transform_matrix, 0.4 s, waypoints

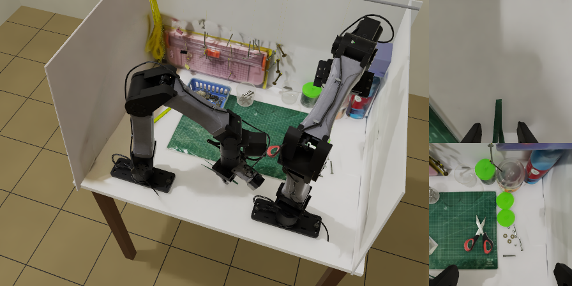R 270 -270 313, 48 1 -88, 0 -100 -1, 92. L 79 -32 14, 1 -2 -100, -95 32 -2, 36. Camera -547 -192 1083, 56 19 -81, 32 -95 0
right matrix: 0.880 0.005 0.475 0.270 -0.002 -1.000 0.014 -0.270 0.475 -0.014 -0.880 0.313; gripper: 0.092
left matrix: -0.319 -0.948 0.010 0.079 -0.948 0.318 -0.020 -0.032 0.016 -0.016 -1.000 0.014; gripper: 0.036

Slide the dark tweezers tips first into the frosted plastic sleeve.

left matrix: -0.332 -0.943 0.004 0.080 -0.943 0.332 0.000 -0.032 -0.001 -0.003 -1.000 0.013; gripper: 0.025
